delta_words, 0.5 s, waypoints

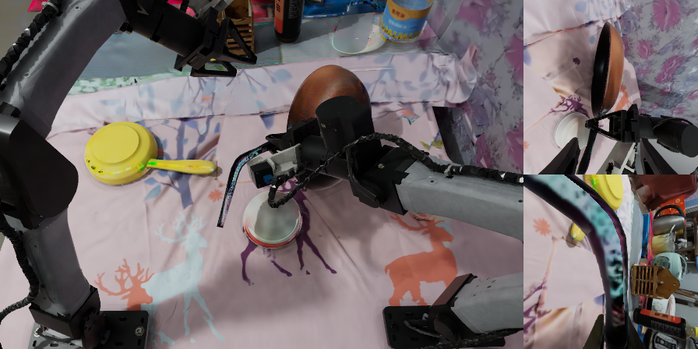R 20 561 379, -67 50 55, -17 -82 54, 18. L -37 437 448, 79 61 2, 59 -76 -28, 56. Camera 722, 0 87 49, 100 0 0

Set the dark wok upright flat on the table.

R right 30 up 26 near 36 tipaway 10 ccw 14 tipleft 12 close 18 L right 48 down 4 away 6 tipnear 3 cw 6 tipright 8 close 1
